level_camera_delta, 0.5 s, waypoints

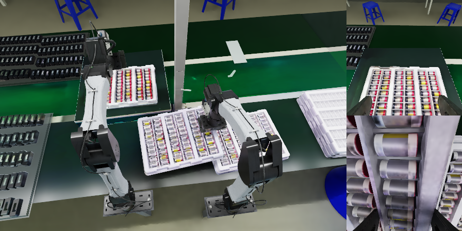R 160 776 383, -5 100 3, 98 5 21, 67. L -268 576 628, -10 51 85, 99 -1 13, 87. Camera 897, 0 86 51, 100 0 0

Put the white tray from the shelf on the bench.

R698511516494501505459 L582605527470500503499
